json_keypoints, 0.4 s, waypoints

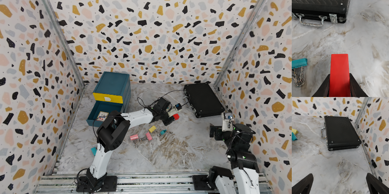R 233 -346 210, 88 -14 -46, -7 -98 16, 89. L 350 -123 98, 29 -67 -69, -93 -36 -4, 27. Camera -147 76 874, 66 -3 -75, -1 -100 3
{"right": {"points": [128.3, -330.1, 265.6, 237.0, -292.8, 201.1, 229.7, -400.2, 218.9]}, "left": {"points": [315.1, -42.9, 180.9, 328.0, -131.3, 97.4, 371.7, -114.4, 99.4]}}

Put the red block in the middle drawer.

{"right": {"points": [128.4, -330.0, 265.7, 237.1, -292.6, 201.2, 229.8, -400.1, 219.0]}, "left": {"points": [287.8, 118.3, 257.6, 313.6, 35.1, 174.4, 332.5, 41.4, 176.3]}}
